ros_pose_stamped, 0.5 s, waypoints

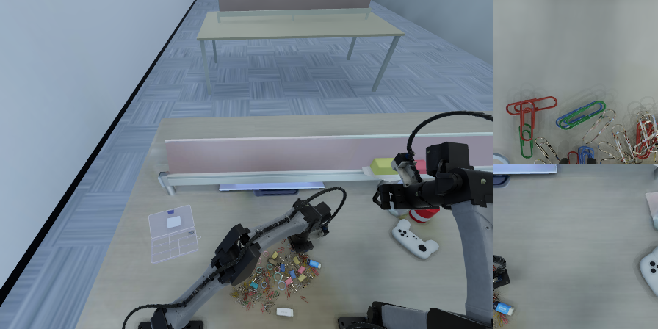R 272 -352 308, 48 0 -88, 0 -100 0, 93. L 257 -114 18, 0 -1 -100, -96 -27 0, 13. Camera -70 63 839, 68 0 -73, -2 -100 -2
right_pose: {position: {x: 0.2723, y: -0.3523, z: 0.3080}, orientation: {x: -0.969, y: 0.000, z: -0.247, w: 0.002}}
right_gripper: {position: 0.0932}
left_pose: {position: {x: 0.2570, y: -0.1139, z: 0.0184}, orientation: {x: 0.798, y: -0.603, z: 0.002, w: 0.002}}
left_gripper: {position: 0.0127}

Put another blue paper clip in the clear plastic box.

right_pose: {position: {x: 0.2722, y: -0.3523, z: 0.3080}, orientation: {x: -0.969, y: 0.000, z: -0.247, w: 0.002}}
left_pose: {position: {x: 0.2529, y: -0.1157, z: 0.0172}, orientation: {x: 0.795, y: -0.606, z: 0.000, w: 0.003}}
left_gripper: {position: 0.0123}
